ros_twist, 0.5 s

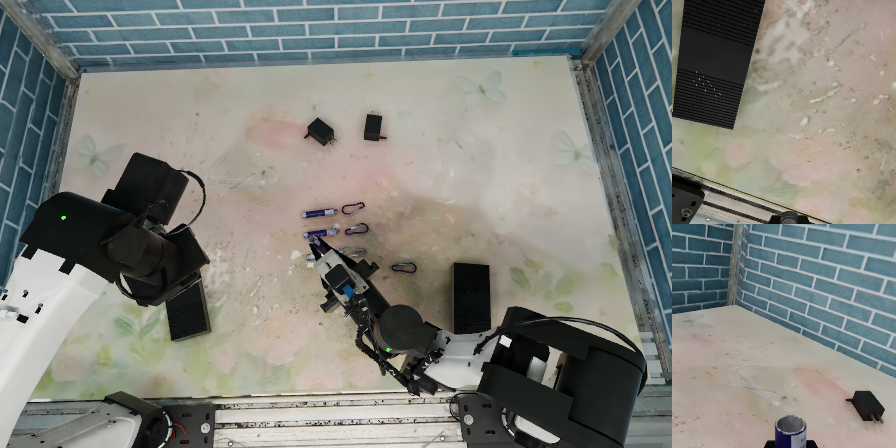R 259 17 165, 81 59 4, 57 -79 21, 12. L 213 204 185, 4 -11 -99, 54 -83 11, 7. Camera 52 -13 828, 35 0 -94, -3 -100 -2

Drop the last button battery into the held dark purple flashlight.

right_twist: {linear: {x: 0.000, y: 0.000, z: 0.000}, angular: {x: 0.00, y: 0.00, z: 0.00}}
right_gripper: {position: 0.000}
left_twist: {linear: {x: 0.077, y: -0.176, z: 0.068}, angular: {x: -0.21, y: -0.03, z: -0.01}}
left_gripper: {position: 0.000}
